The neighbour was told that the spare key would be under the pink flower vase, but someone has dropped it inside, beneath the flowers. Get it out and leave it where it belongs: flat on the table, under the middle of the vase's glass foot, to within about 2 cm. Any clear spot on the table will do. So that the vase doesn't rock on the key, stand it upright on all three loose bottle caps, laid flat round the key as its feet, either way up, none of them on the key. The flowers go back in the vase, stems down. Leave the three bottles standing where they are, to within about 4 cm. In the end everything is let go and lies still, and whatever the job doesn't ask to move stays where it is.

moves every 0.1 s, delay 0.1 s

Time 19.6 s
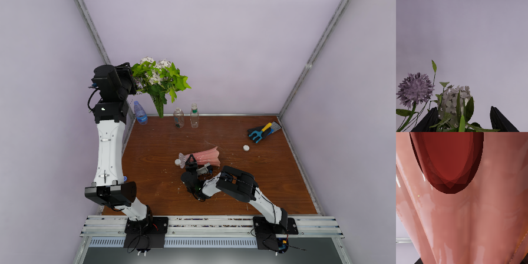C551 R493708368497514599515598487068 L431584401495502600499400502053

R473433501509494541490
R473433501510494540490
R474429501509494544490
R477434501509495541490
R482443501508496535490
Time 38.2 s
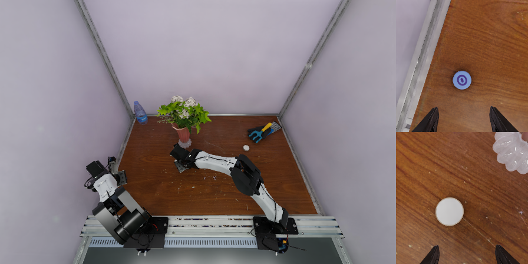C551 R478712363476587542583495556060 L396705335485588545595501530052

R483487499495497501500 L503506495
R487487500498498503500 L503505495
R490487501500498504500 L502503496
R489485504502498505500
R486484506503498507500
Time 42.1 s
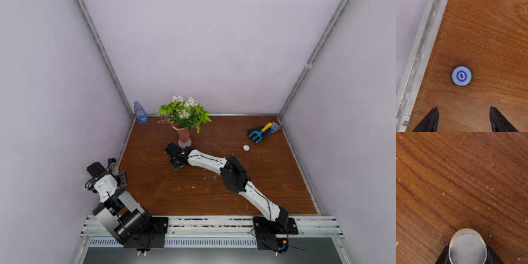C551 R468719368472588538581500559037 L396706334486589543595500531052

R503516500499501498492
R503515500499501498492
R503515500
R503515500
R503503500
R503491500
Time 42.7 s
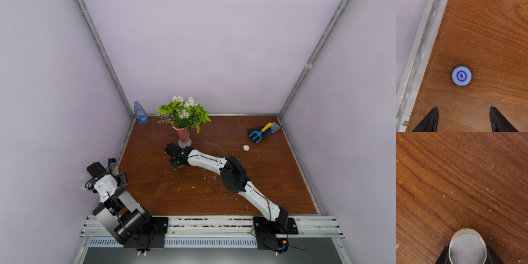C551 R467719368472588538581500559037 L396706334486589543595500531052

R507473499498500498490
R512455498
R527452495
R536452494
R535453492
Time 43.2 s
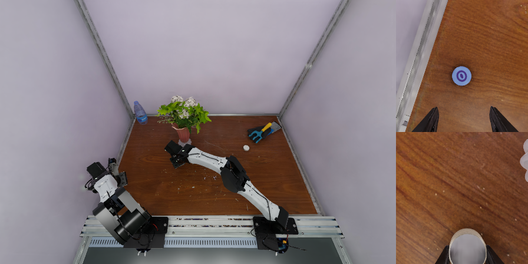C551 R472718369477591535582498558037 L396706334486589543595500531052

R534450494503499504490
R530453497505499507490
R534458495505499507490
R519456499506498509490
R518456501506498510490
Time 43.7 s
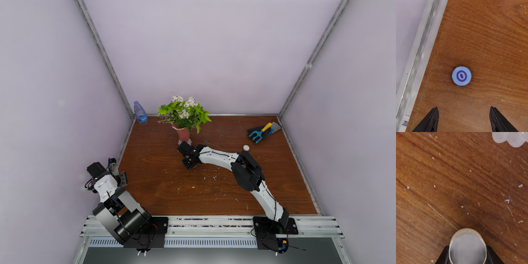C551 R490718365483593532582496556037 L396706334486589543595500531052

R521457500506498510490
R532461496505498508490
R521460499506498508490
R520460500507498508490
R522462499507498508490
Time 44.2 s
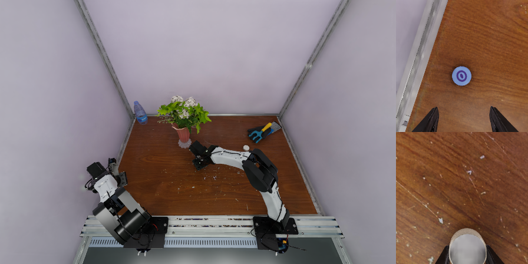C551 R504717365482593533583497555037 L396706334486589543595500531052

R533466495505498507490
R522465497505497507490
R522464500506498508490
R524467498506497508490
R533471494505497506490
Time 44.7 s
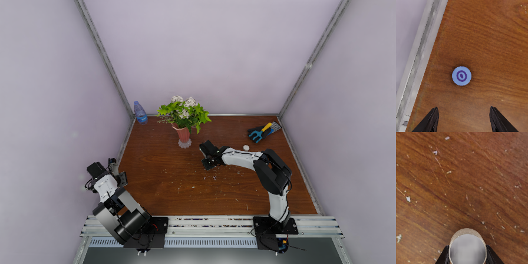C551 R517716363481592534584497554037 L396706334486589543595500531052

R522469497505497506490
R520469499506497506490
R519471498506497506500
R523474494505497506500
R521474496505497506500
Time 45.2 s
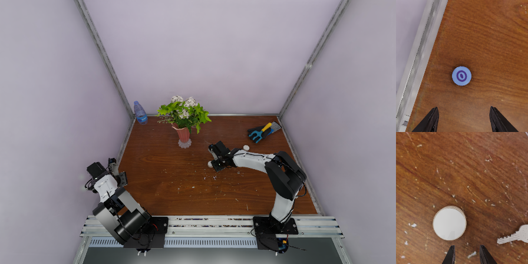C551 R530716362480592534584498554027 L396706334486589543595500531052

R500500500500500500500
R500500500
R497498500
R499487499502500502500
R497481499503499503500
